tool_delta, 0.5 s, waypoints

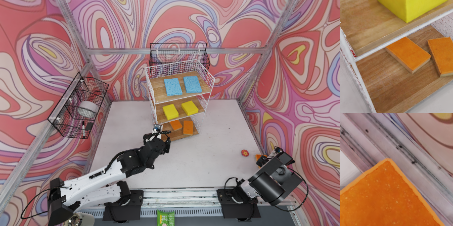R 579 859 312, 41 80 44, 73 0 -68, 41. L -52 637 369, 23 44 87, 96 2 -27, 90. Camera 884, 0 77 64, 100 0 0

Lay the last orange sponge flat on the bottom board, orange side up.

R482491496498498501499 L500501500500500500501
